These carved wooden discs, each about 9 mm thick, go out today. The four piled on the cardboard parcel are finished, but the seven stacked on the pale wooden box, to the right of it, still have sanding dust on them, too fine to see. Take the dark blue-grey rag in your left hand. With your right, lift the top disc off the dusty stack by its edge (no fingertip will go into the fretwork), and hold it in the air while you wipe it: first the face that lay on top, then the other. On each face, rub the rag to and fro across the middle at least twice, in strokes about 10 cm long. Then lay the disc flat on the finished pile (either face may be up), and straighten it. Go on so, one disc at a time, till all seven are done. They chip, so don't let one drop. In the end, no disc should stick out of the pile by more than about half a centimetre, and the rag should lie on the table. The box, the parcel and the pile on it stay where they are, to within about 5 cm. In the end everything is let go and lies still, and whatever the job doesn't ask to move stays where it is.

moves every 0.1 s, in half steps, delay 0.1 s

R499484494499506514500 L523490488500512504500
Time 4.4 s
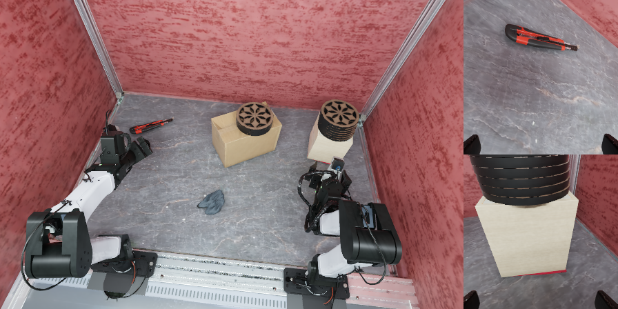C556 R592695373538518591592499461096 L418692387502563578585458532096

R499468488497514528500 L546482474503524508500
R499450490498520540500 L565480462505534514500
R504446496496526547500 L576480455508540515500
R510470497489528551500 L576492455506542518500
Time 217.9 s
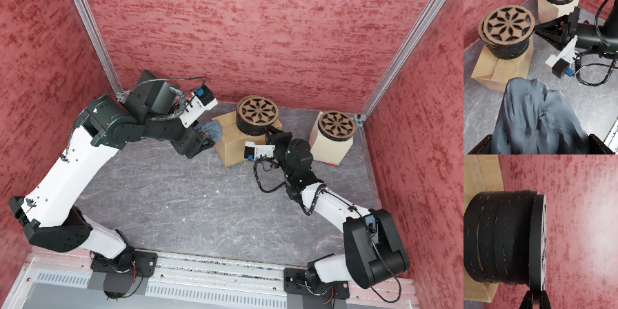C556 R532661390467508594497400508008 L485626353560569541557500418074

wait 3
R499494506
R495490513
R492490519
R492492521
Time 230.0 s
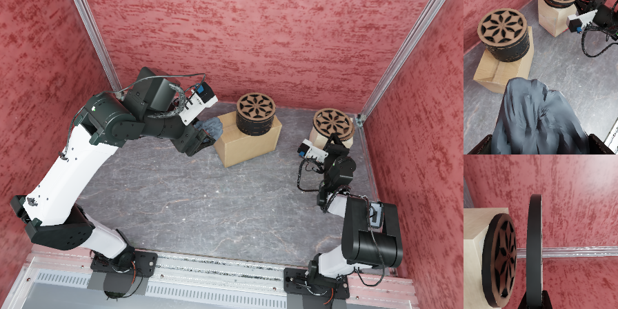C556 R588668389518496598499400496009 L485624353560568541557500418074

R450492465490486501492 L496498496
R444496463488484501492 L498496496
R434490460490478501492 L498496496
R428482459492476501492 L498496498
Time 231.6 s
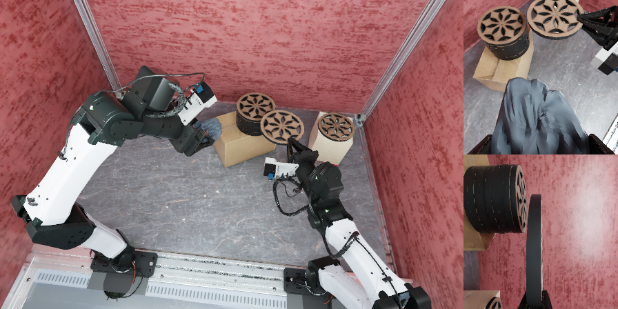C556 R543650367468500595501400500009 L485624353559569541557500418074

R432464462500478500492
R434462462502478500492
R457470472502486500492
R465474475502490500492
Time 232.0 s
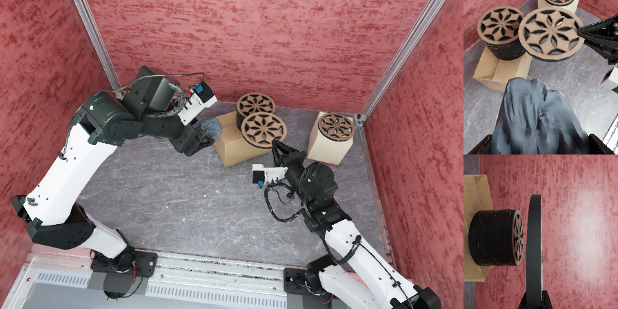C556 R530646362454500589500400500009 L485624353559569541557500418074

R470474477502492500492
R465470475502490500492
R478472482504494500492
R487474487504496500492
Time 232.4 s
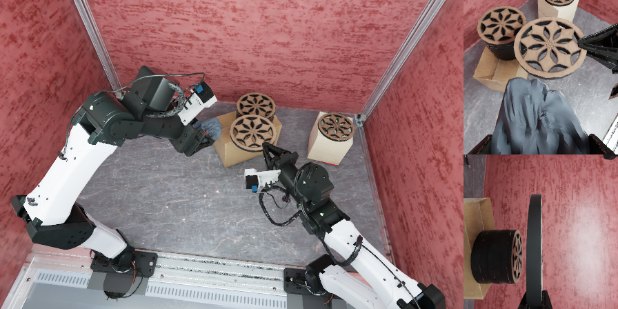C556 R524644359448500585500400500009 L485624353559569541557500418074

R489480489502498500492
R485480487502498500492
R485478489504498500492
R489480491502498500492
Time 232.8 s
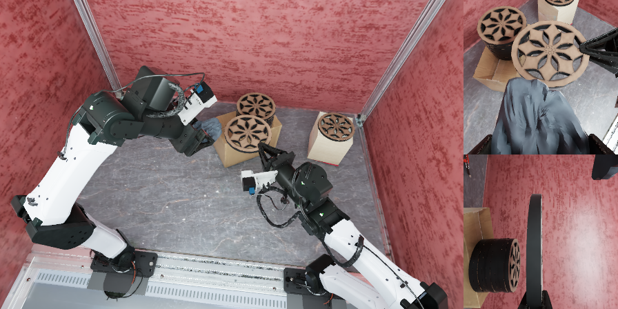C556 R521642357445500583500400500009 L485624353559569541557500418074

R493482495
R491482493502500500492
R491484493504498500492
R497486494
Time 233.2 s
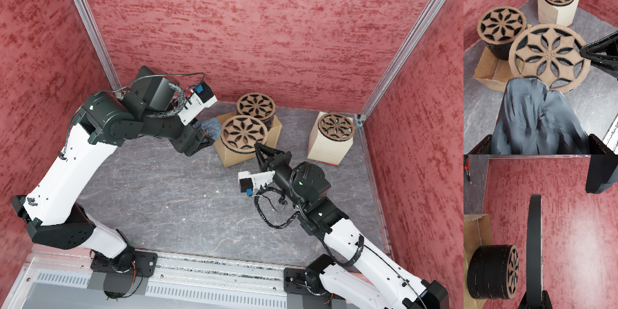C556 R519642356442500582500400501009 L485624353559569541557500418074

R502486498
R502484498
R504486498
R504484498
R504484498
R504484498
R504488498
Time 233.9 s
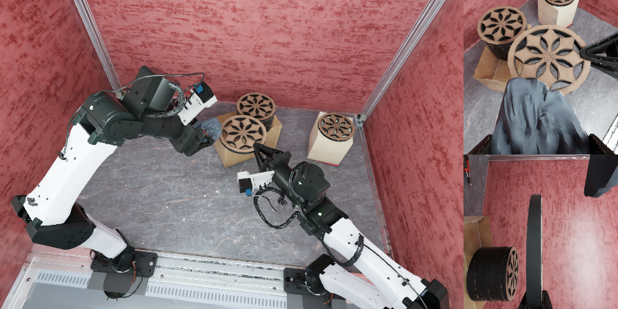C556 R519641356442500582501400500009 L485624353559569541557500418074

R504494498
R502496498
hold
hold
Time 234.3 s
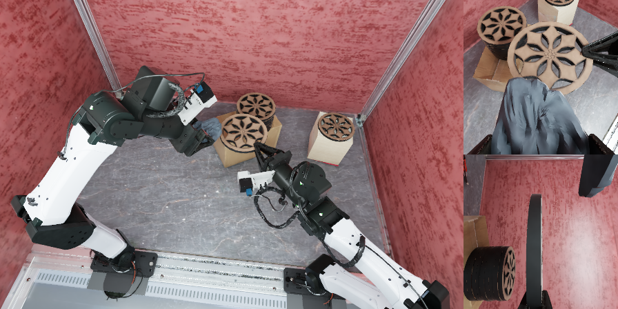C556 R519640356443499582500400499009 L485624353559569541557500418074

hold
hold
hold
L519518512
L541536526
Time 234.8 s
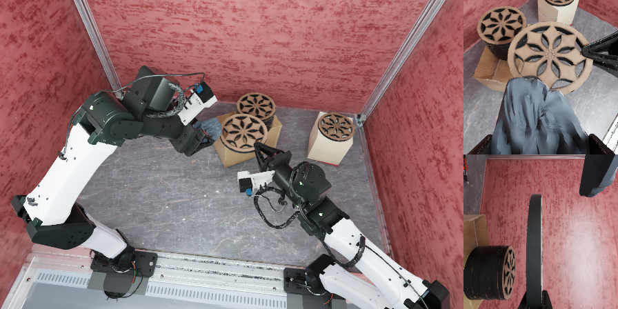C556 R519640356443499582500400499009 L485624353560569541557500418074

L547546532
L558552539
L566548540
L568544542
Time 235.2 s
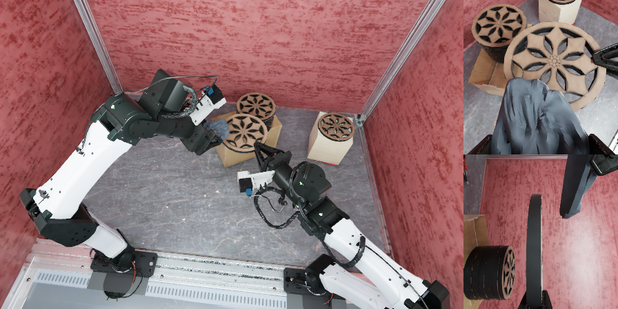C556 R519640356443499582500400499009 L492631359559570540557499418074

L570550543
L568552544
L558544535
L512536503
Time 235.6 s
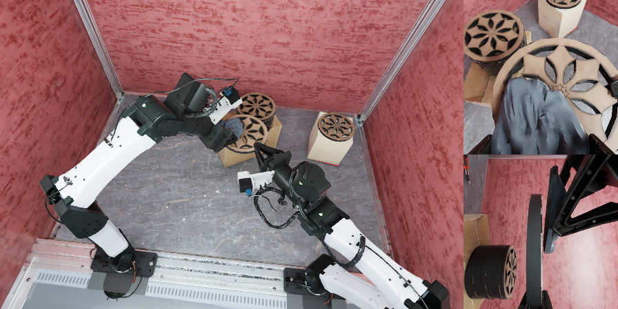C556 R519641356443501582499400500009 L502637366560568541557500418074

R500490498 L469534471
R498488498 L437534448494500505490
R500480500507500507492 L467520467494500505490
R502478500507502507492 L512518497493500507490
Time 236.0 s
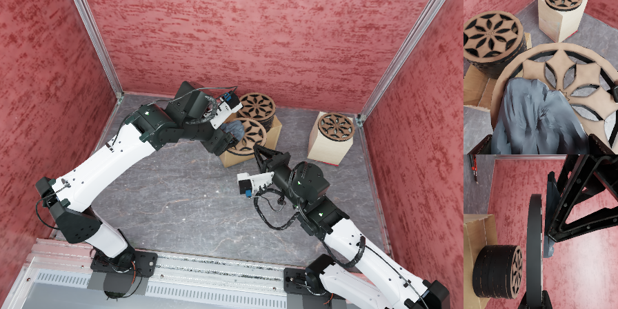C556 R519642356443502582498400502009 L498639363562566543557500418074

R502486500505502506492 L549522527493500509490
R502492500 L566530542491500509490
R500494498 L568532540491500509490
R498494498 L568532536491500511490
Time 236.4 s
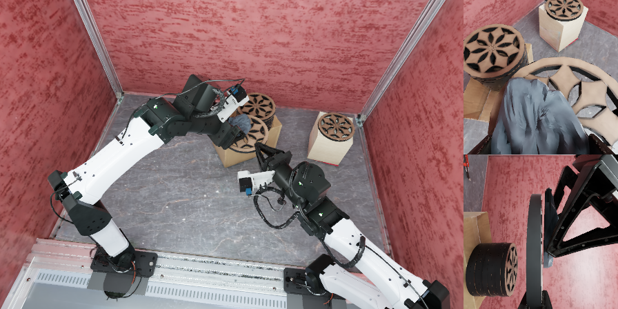C556 R520641356445501583500400500009 L508637371563565543557500418074

R498496498 L568534534491498511490
R498496496 L565536532489498513490
R498500498 L561540530489498513490
R498502498 L512544499487498513490
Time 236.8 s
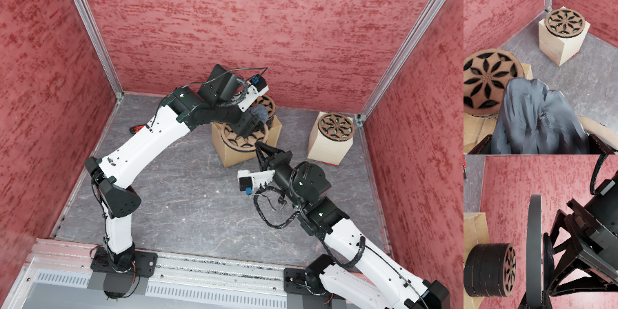C556 R520640356445499583501400499009 L521636380564563544557500418074

R498502498 L462546463487500515490
L426544437487500515490
R500490500 L409532426489502513490
R509486505506504501492 L406532425489502513490
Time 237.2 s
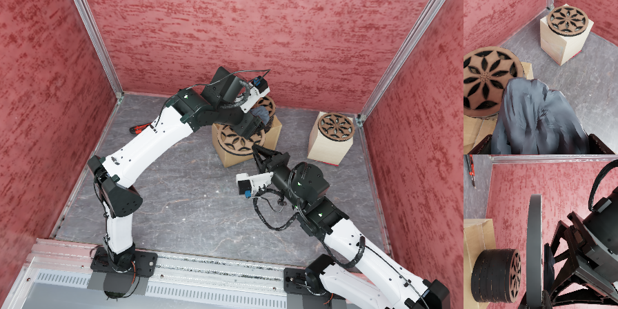C556 R517642355441502581500400502009 L516639375562565544558500419074

R509488505506506501492 L413534428491502511490
R509492505504506500492 L413538432491502513490
R509494505 L411542432489502513490
R509494505 L409542434489504515490
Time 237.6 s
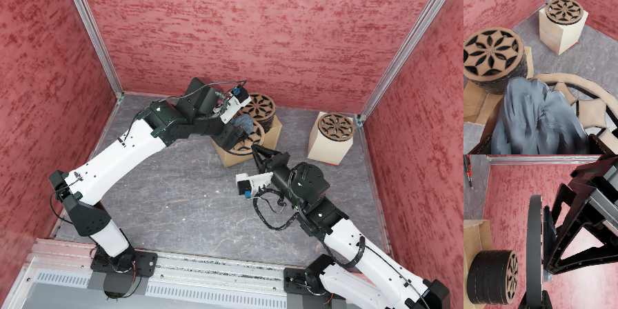C556 R517641355441500581499400500009 L504637366563563545558500419074

R509496505 L459540466487504515490
R506498503 L506538497488504517490
R504502502 L546538522488504517490
R498506498 L563542532488504517490
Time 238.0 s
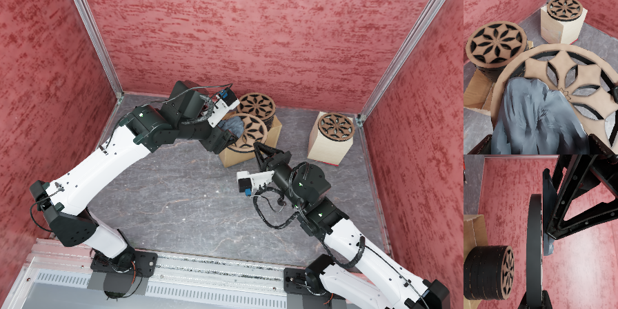C556 R520639356446498584500400498009 L502636367563563545558500419074

R491506493496492500492 L564544534487502515490
R487506491496492500492 L563544528487502515490
R487506491498492500492 L561546528487502515490
R489506493498492500492 L563546528487502515490
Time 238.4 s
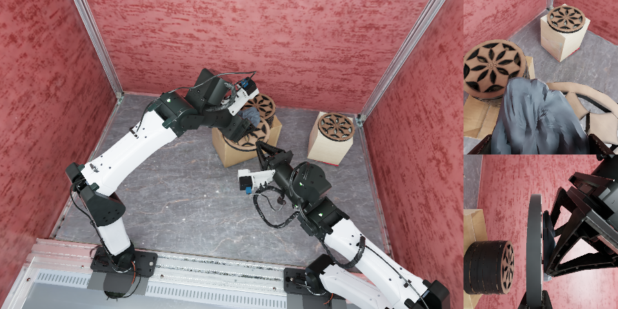C556 R520639356446498584500400498009 L515636376563563545558500418074

R493506495498494498492 L563546528487502515490
R494506497 L514548495487500515490
R496504498 L464548461485500515490
L425546435485500515490
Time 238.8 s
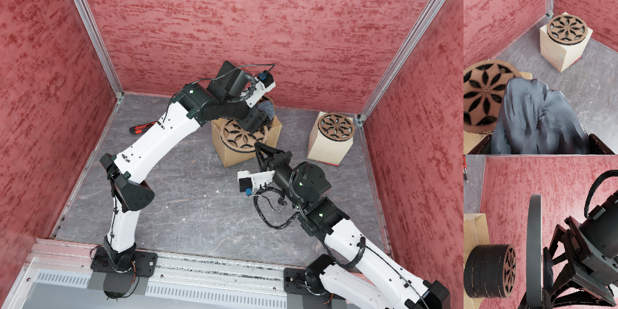C556 R518642355442502582500400502009 L522639381562564545558500418074

R502490504506502501492 L410530424489502513490
R509486507506506501492 L408530422489502511490
R509488507506508501492 L413532426491502511490
R509492507504508502492 L415534430491504513490
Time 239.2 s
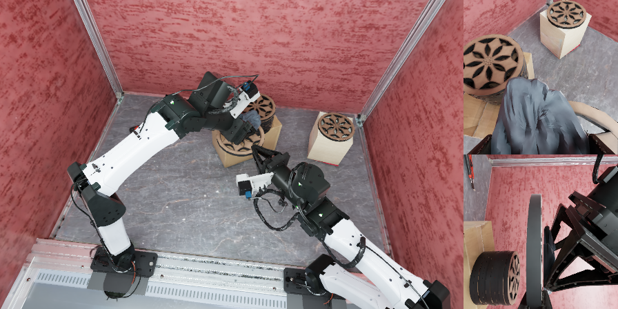C556 R517641354440501580500400501009 L510638371563564545558500419074

R509494507504508500492 L411534432489504513490
R507496505 L409536434489504515490
R504500504 L413502434487504515490
R502504502 L417466436487504515490
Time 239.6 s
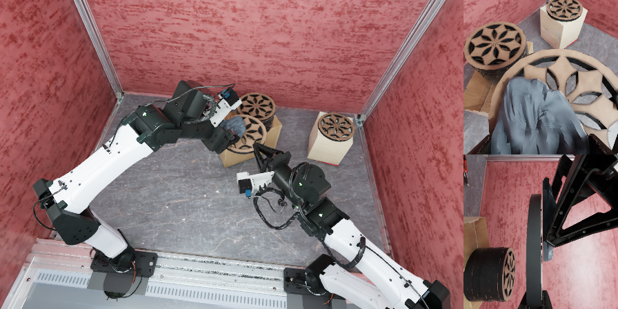C556 R519639355443498582500400498009 L498636363563563545558500419074

R500508502 L415442430487504515490
R496520500492496497492 L406428425489504513490
R492534499487496493492 L430460438489504513490
R492538499485494491492 L453496454489504513490
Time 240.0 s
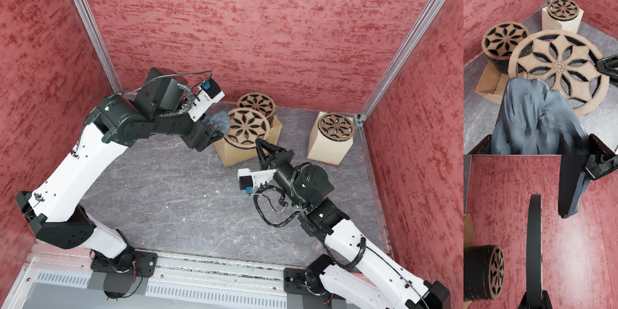C556 R519635355445492583504400493009 L487620356562563546559500419074

R492538499485494491492 L477528468487506513490
R492536501487496493492 L486530477489506511490
R494530501489496495492 L490522481493506509490
R496522500492498497492 L492518485495504507490
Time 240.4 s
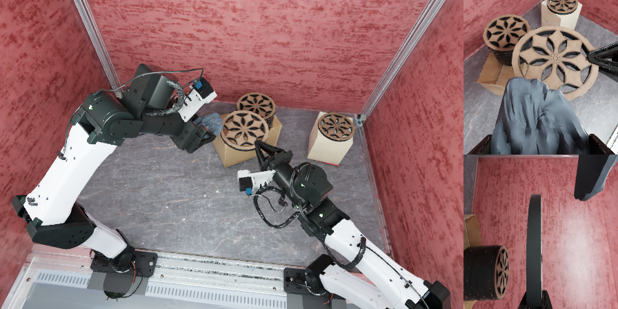C556 R519638355444496583502400496009 L485622354560567543558500419074

R498516502494498497492 L493514487494504505490
R500512502 L495508490
R500506502 L495498492
L498496496
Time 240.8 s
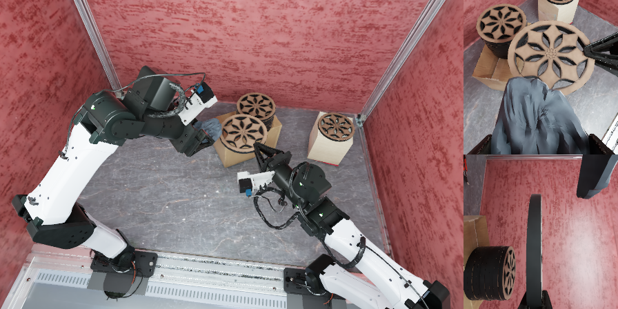C556 R519640355443500582500400499009 L485624353559570540557499418074

L498494498
L498496500
hold
hold
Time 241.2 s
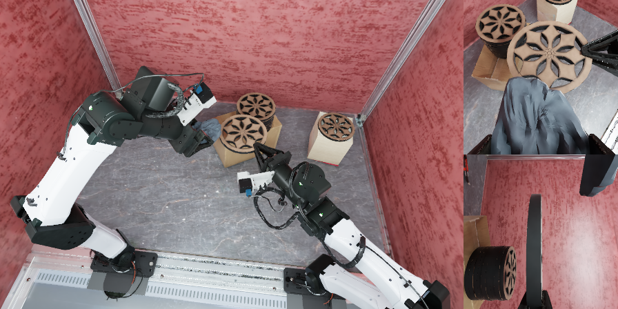C556 R519640355443500582500400500009 L484624352560570540557499418074

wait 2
R500498500476500539492
R500498500451500575492
R500498500430498605492
R500498500419498622492
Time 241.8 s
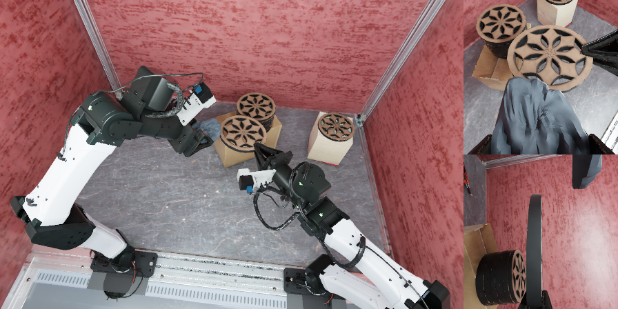C556 R519640355443500582524404517009 L484624352560570540557499418074

R498498498414498631492
R500498500410498633492
R500498500409498635492
R500498500409498637492
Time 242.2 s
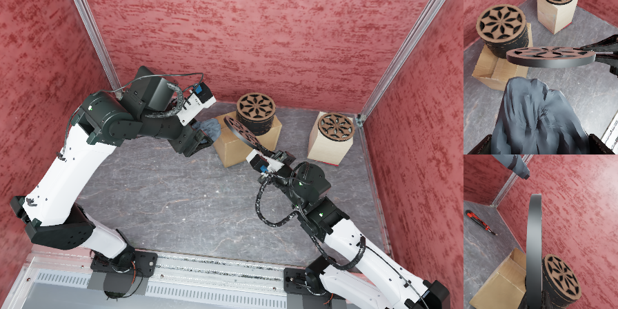C556 R518641355443500582571450549009 L484624352559570540557499418074

R498498498409496637492
R498498498409496637492
R498498500409496637492
R500498500409498637492
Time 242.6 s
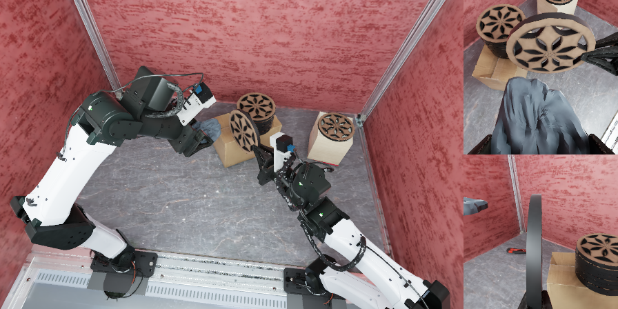C556 R518641355443500582579526555009 L484624352559570540557499418074

R500498500409498637492
R500496500409498635492
R500496498411498635492
R500496498411498635492
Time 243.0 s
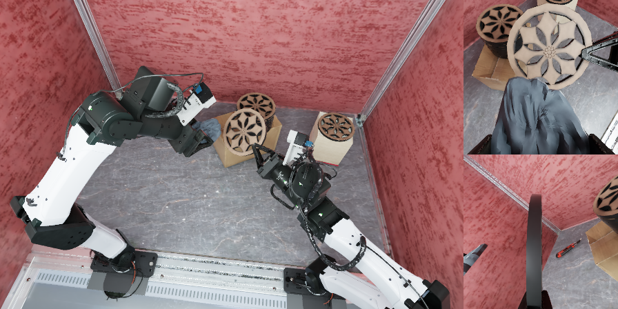C556 R518641355443500582540587528009 L484624352559570540557499418074

R500496498435498599492 L522514516
R500496498462498560492 L543530530
R500496498483500530492 L558542539
R500496498493500515492 L569546548
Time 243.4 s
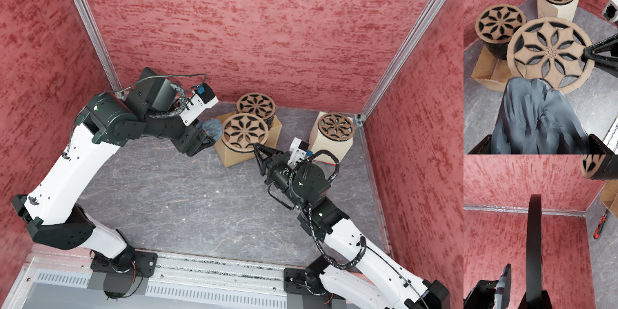C556 R518640355443500582502600501009 L487627355559570540557499418074

R500496498499500506492 L577548553
R500496498 L577544553
R500496498 L575546551
L573546551
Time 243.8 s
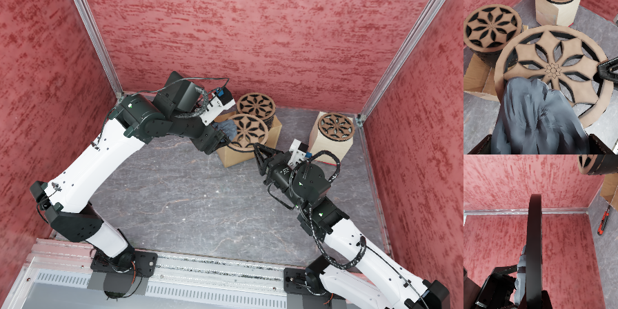C556 R518640355443500582499600499009 L497635362560570539556499417074

L562540542
R500494500 L517534510
R500494500 L474536480
R500492498 L441536455497496506490
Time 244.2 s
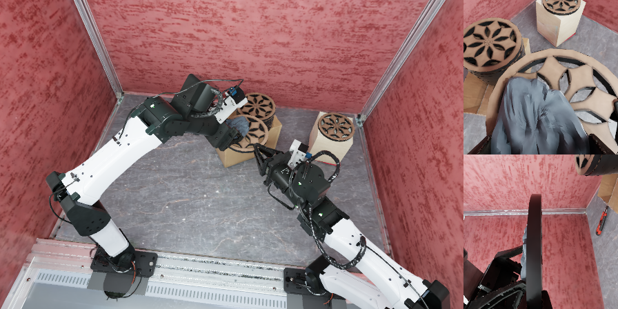C556 R518642355443503582500600497009 L503639366562567541556499417074

R502482498508500501492 L469522475495496507490
R504478500508502503492 L515518505493498509490
R504484500506502501492 L556520537493498509490
R502490500 L571528551491496511490
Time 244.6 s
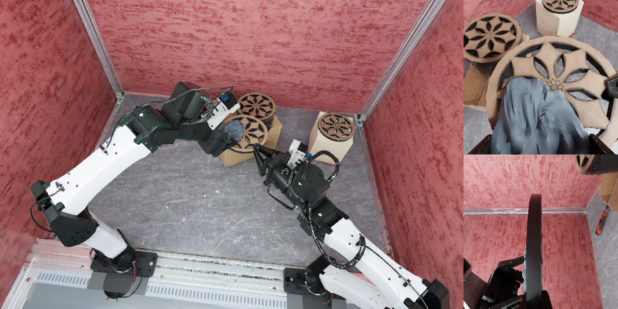C556 R518641355443501582500600499009 L502638366563565542556500417074

R500492498 L573530547491496511490
R500494498 L570530543491496511490
R500494498 L568532540491496511490
R500494498 L566534540491496511490
